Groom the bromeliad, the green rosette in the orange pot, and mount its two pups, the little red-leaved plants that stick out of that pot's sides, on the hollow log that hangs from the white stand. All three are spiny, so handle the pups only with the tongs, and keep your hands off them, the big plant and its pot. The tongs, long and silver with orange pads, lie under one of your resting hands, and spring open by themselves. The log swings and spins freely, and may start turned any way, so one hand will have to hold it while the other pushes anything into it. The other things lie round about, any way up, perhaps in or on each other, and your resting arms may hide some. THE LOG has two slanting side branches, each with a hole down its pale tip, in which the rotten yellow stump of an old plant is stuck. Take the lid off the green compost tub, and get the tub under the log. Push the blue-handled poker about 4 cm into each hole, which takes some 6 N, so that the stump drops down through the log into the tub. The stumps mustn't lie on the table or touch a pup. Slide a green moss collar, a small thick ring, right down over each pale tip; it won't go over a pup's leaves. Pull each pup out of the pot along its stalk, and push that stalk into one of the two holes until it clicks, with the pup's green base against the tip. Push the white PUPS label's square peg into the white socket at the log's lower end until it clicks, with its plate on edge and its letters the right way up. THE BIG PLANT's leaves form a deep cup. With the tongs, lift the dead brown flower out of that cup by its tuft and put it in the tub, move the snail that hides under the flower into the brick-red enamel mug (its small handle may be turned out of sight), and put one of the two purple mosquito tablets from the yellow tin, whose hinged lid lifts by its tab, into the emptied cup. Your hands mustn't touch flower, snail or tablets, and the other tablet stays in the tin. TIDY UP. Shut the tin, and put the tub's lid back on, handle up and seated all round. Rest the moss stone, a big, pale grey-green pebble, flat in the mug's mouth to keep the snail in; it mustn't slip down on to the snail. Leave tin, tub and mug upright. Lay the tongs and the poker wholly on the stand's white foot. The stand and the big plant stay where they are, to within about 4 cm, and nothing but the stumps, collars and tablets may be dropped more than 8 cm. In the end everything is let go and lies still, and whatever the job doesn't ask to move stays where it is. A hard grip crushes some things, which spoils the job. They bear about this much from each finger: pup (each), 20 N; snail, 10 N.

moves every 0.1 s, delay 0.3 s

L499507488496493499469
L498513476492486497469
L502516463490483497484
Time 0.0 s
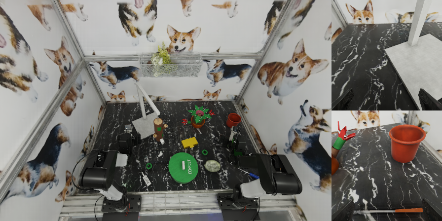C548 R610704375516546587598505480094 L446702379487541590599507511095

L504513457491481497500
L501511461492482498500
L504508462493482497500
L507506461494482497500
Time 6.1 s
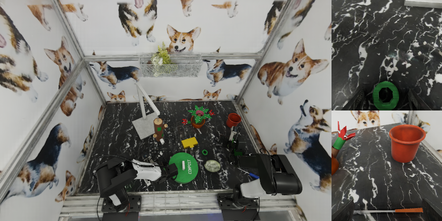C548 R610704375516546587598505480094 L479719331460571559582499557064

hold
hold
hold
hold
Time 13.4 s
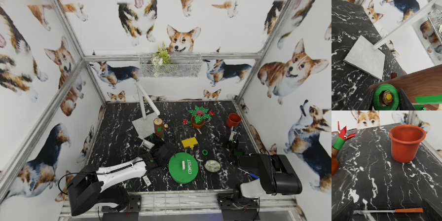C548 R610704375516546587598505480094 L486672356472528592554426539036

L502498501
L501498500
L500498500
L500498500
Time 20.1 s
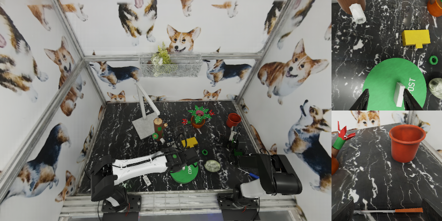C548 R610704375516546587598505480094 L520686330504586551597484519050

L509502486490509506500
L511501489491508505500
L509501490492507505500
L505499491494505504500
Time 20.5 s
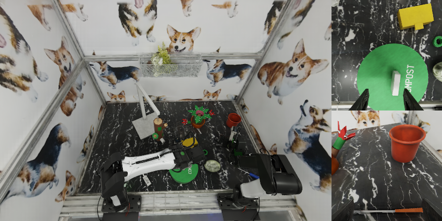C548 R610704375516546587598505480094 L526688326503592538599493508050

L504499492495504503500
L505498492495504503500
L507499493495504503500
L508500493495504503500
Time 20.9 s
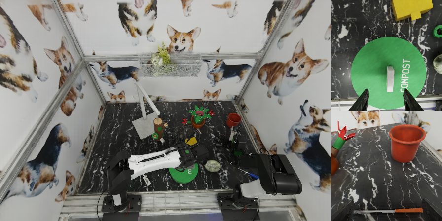C548 R610704375516546587598505480094 L529690324503595532600497502050

L504499494496503503500
L501498494497502503500
L500496495498501502500
L500496496
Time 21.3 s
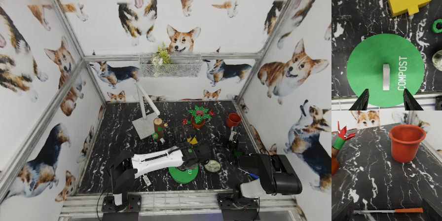C548 R610704375516546587598505480094 L531690323502596528600498499050

L500497496
L500497496
L500498497
L499499498
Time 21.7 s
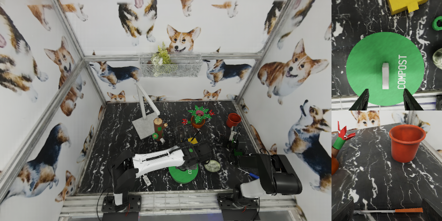C548 R610704375516546587598505480094 L531690323501596527600499497050

hold
hold
hold
hold
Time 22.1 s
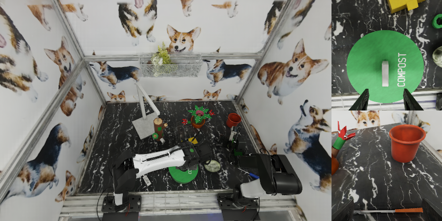C548 R610704375516546587598505480094 L532690322501597526600500497050

hold
L503510504501500498494
L505518506501499497494
L505520507501499498493
L502521505
L500519505
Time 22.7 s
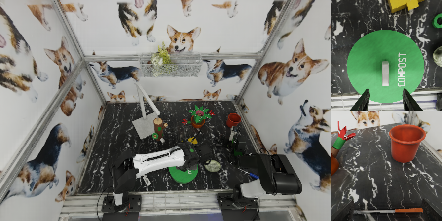C548 R610704375516546587598505480094 L532690322501596526600500497046

L497519504500499501500
L497516505
L498514505
L496514505
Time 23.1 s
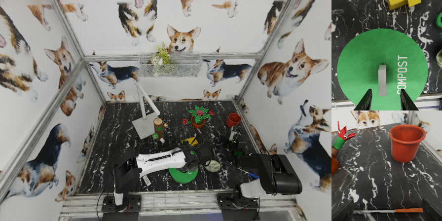C548 R610704375516546587598505480094 L532696322501596526600499497041

L495514505
L496515505
L496514505
L497511504
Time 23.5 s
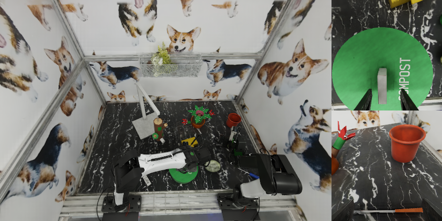C548 R610704375516546587598505480094 L532699323501596526600500497041

L497508504
L497506504
L496506503
L495506503
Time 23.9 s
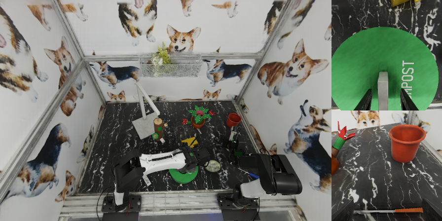C548 R610704375516546587598505480094 L532701323501596526600499498041

L495506503
L496505502
L498502502
hold
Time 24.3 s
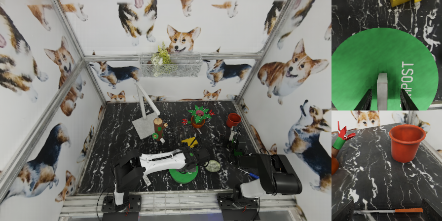C548 R610704375516546587598505480094 L532702324501596526600499498041

hold
hold
L500500500500500501494
L500500500500500501494
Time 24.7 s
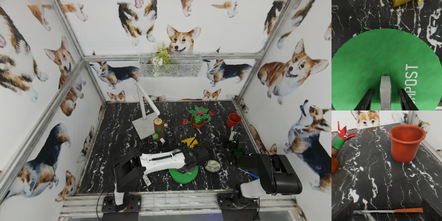C548 R610704375516546587598505480094 L531703324501596526600500498041

L500500500500500501488
L500499500500500501488
L500499500500500500488
L500499500500500500488
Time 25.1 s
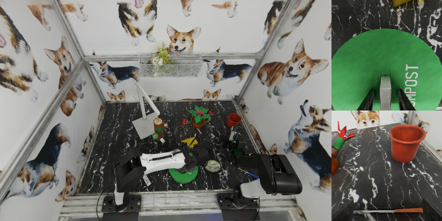C548 R610704375516546587598505480094 L531703324501597526600500498033

L500499500500500500488
L500499500500500500491
L500499500500500500493
L500499500500500500495
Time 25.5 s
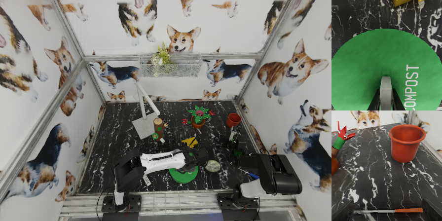C548 R610704375516546587598505480094 L531703324500597526600500498014

L500499500500500500495
L500499500500500500504
hold
hold
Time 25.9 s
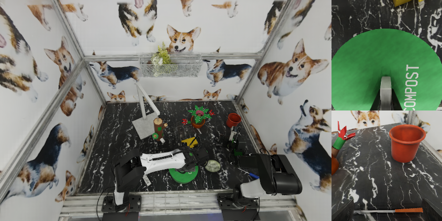C548 R610704375516546587598505480094 L531703324500597526600500498012

hold
L498488499500501501500
L496478499500503501500
L494475500500506499500
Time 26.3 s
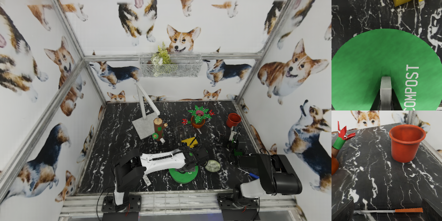C548 R610704375516546587598505480094 L531703324500597526600500498012

L492477502501509497500
L477482501501513497500
L465485500501517496500
L471490498501514497500
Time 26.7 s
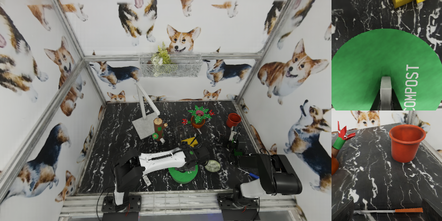C548 R610704375516546587598505480094 L530700324499597526600503494012

L473492499501515496500
L474495499501516496500
L469498498500515497500
L466495500501516497500
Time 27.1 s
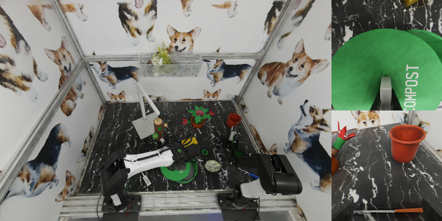C548 R610704375516546587598505480094 L519696324501597525598504483012

L466494501501518496500
L469497500501517496500
L468497501500518496500
L468498501500520496500
